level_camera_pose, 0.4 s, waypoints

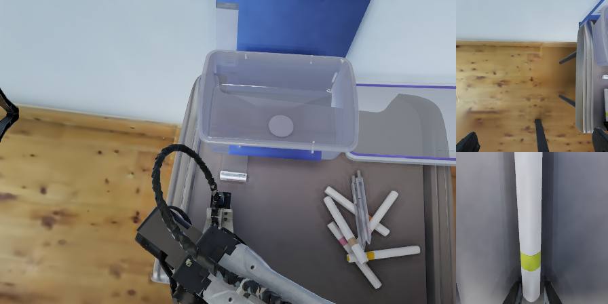R -17 691 59, 1 100 9, 100 0 -7, 21. L -274 388 195, 6 89 46, 100 -2 -9, 93. Camera 704, 0 93 36, 100 0 0
R496673265501600509600500493021 L432597299506589546600498491093

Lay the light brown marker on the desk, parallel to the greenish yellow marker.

R501661264492598517600508497020
